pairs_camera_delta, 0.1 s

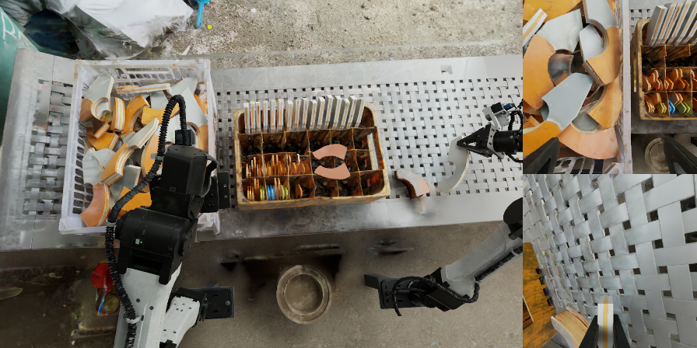R 592 -89 898, -50 -3 87, 82 32 48, 12. L -132 16 615, -5 -26 96, 100 -4 4, 94. Camera 914, 2 -24 -97

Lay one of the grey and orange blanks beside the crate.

R: position x=-10 y=+26 z=+24 rotation rx=-6.7 ry=-9.8 rz=-0.9 grip=-12
